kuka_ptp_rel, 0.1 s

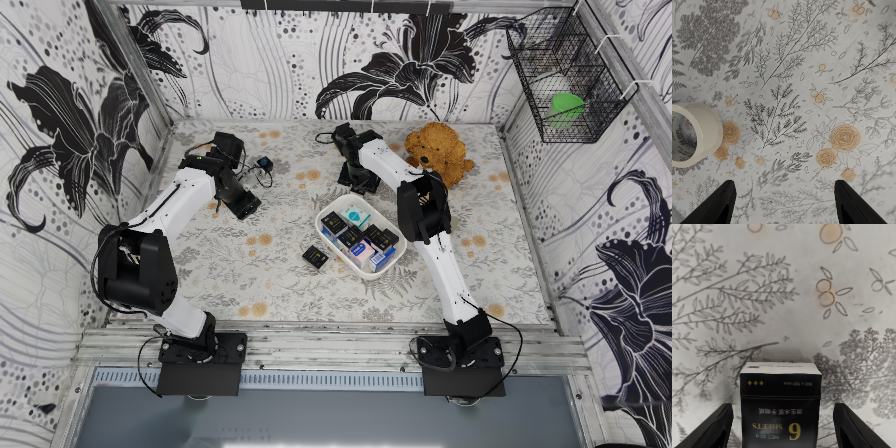R joints 29 147 130 -64 12 49, 478 -80 20, 23 -11 -97, -36 -93 2, 69. L joints -12 89 69 -50 1 35, 341 231 139, 35 -7 -93, -69 -69 -21, 68. Camera -191 -4 940, 50 0 -86, 1 -100 1

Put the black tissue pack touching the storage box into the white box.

R: PTP_REL {A1 0.01, A2 0.16, A3 0.16, A4 -0.04, A5 0.00, A6 0.04}
R: GRIP(64.7)
L: GRIP(68.1)
